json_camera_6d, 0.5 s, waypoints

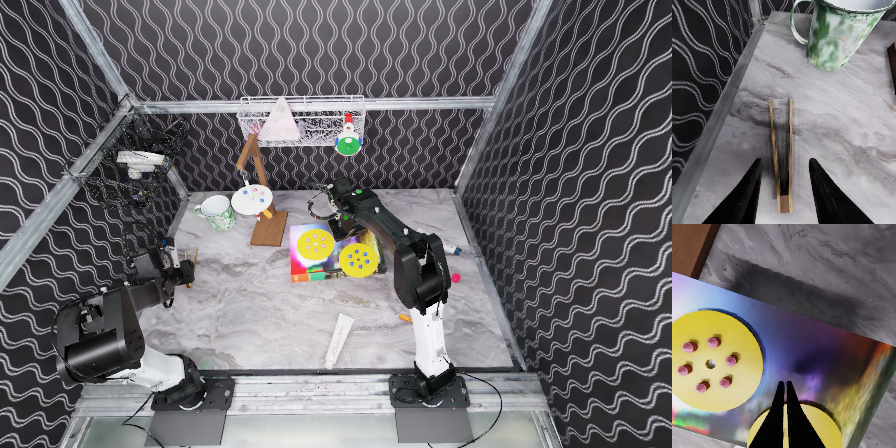R 21 33 930, -13 36 92, 91 -32 25, 4. L -493 139 927, -13 -13 98, 98 -15 11, 45. Camera 867, -1 -63 -78
{"right": {"position": [0.021, 0.033, 0.930], "rotation": [-0.382, -0.879, 0.284, 0.914, -0.315, 0.254], "gripper": 0.004}, "left": {"position": [-0.493, 0.139, 0.927], "rotation": [-0.137, -0.979, -0.153, 0.982, -0.155, 0.111], "gripper": 0.045}}

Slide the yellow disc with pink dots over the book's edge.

{"right": {"position": [0.013, 0.019, 0.931], "rotation": [-0.408, -0.888, 0.211, 0.897, -0.349, 0.271], "gripper": 0.003}, "left": {"position": [-0.492, 0.139, 0.926], "rotation": [-0.135, -0.979, -0.151, 0.981, -0.153, 0.116], "gripper": 0.045}}
